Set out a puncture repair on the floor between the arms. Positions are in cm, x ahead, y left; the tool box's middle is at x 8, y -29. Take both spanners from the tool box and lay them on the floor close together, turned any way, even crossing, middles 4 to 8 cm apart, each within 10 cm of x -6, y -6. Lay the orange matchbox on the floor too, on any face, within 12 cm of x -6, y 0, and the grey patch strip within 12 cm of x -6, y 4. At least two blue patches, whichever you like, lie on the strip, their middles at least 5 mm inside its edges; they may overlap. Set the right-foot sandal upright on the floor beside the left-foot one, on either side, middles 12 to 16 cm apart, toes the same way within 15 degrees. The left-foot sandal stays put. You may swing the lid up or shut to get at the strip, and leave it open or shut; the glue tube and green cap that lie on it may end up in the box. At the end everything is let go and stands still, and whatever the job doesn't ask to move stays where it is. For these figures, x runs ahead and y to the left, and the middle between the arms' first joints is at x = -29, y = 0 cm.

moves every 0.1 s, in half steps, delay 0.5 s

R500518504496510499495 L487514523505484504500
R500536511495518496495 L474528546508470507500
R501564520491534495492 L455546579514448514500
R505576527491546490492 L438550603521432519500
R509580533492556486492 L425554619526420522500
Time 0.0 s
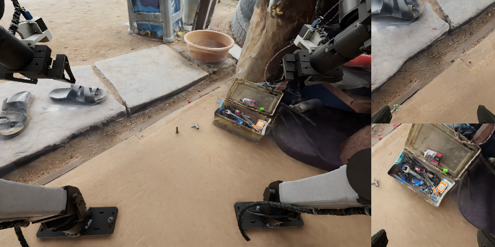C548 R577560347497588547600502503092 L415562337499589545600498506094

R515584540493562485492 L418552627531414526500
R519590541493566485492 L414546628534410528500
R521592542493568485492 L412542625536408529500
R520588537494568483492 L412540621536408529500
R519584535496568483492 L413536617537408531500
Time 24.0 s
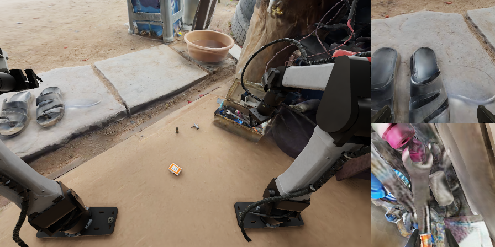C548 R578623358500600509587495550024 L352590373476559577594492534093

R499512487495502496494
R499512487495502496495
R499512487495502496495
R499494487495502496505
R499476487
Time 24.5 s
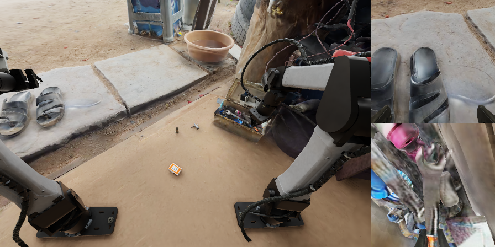C548 R578623358499600509587496550012 L352590373476559577594492534093

R495456485
R492436486
R482410480
R470390472
R468392467
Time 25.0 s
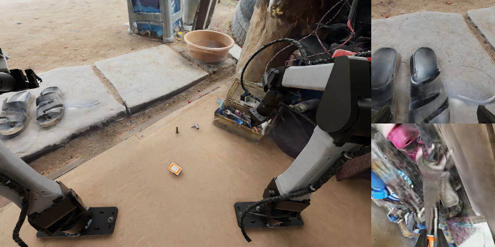C548 R577623358500600508587496550012 L352590373476559577594492534093

R473408464
R487444465
R498470471494504498500
R501482479
R502482488
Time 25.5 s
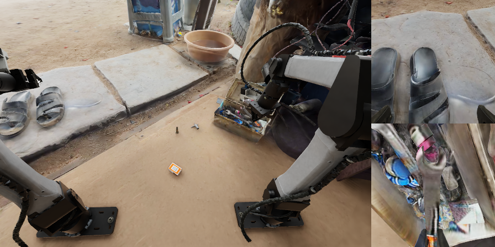C548 R572607357500600509586495551012 L352590373476559577594492534093

R503482493
R502482494
R503480497
R503480497
R503480497
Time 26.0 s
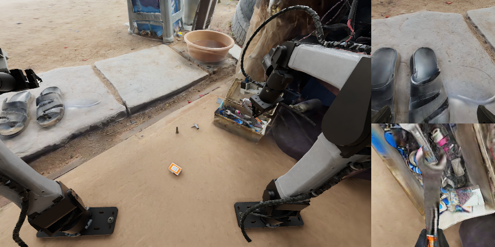C548 R571604353499600506587497550012 L352590373476559577594492534093

R503482497
R503482497
R503484497
R503484497
R503484497
R503484497
R503484497
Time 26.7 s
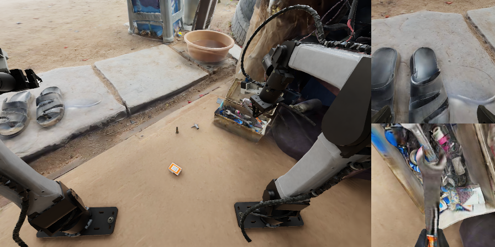C548 R571604353499600506587498550012 L352590373476559577594492534093

R501486498
R500490500
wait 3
R478510483500494500500
R459516467498488499500
R428530441496480500500
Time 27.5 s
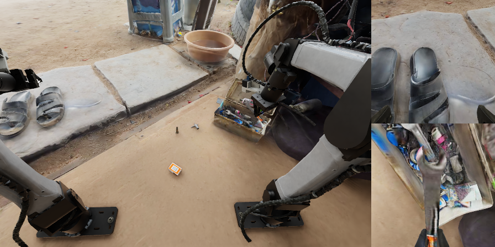C548 R571602353500600507587496549012 L352590373476559577594492534093

R412542426493476502500
R404552419493474502500
R404552421493474502500
R403552423495476502500
R404552425495478502500
R413558431495482502500
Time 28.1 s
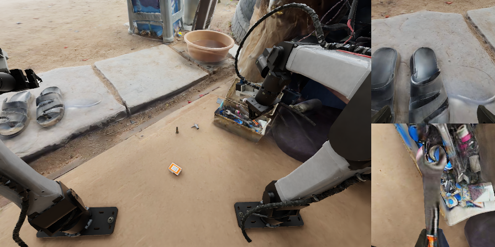C548 R560605343500600505580497560012 L352590373476559577594492534093

R421562438495484502500
R439572452497494503500
R452580463
R468582477497506503500
R473582486497506503500
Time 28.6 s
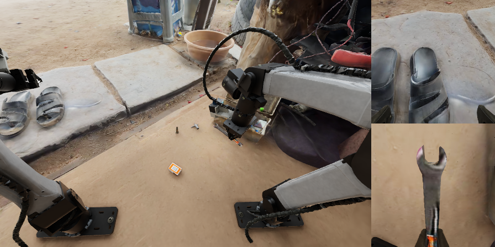C548 R541612328500600502566499575012 L352590373476559577594492534093

R481572493499506504500
R487564495
R493546497
R495534496
R496524492
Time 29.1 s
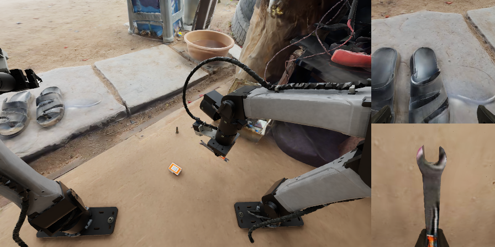C548 R533624320501600501562499578012 L352590373476559577594492534093

R500522489494500500500
R503522486492500499500
R504522484492500499500
R503522486492500499500
R503522486492500499500
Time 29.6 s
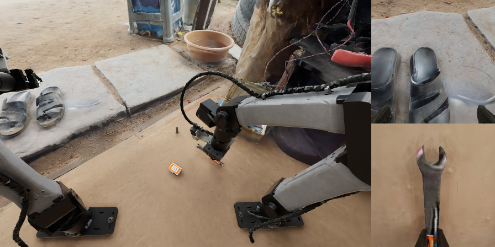C548 R531629321499600503564498577012 L352590373476559577594492534093

R503522486492500499500
R503522486492500499500
R503520486492500499500
R505518487494500498500
R504516489
R504514489
R504514489
R504514489
R504514489
